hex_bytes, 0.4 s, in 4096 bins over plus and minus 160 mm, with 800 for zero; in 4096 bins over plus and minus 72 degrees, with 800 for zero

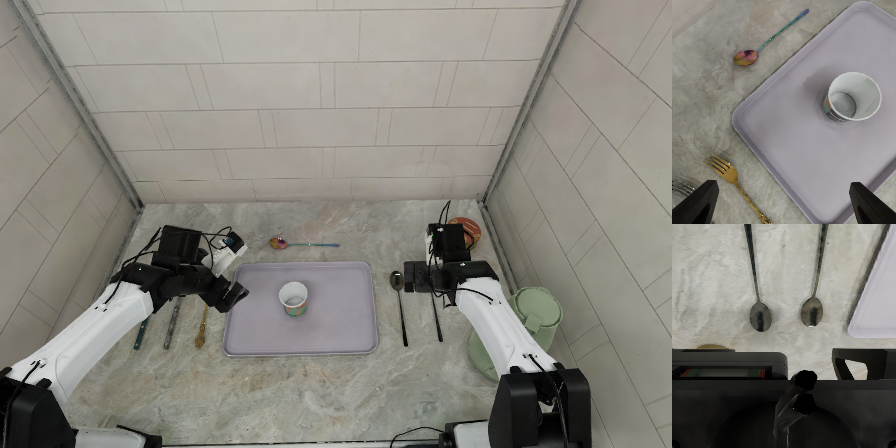R 216 740 470, -1 83 55, -100 0 -1, 92. L -244 721 450, 35 79 50, 74 10 -67, 92. Camera 889, 0 76 65, 100 0 0

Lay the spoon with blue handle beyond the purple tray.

8008008008008008000004347895398F27AA5EC000
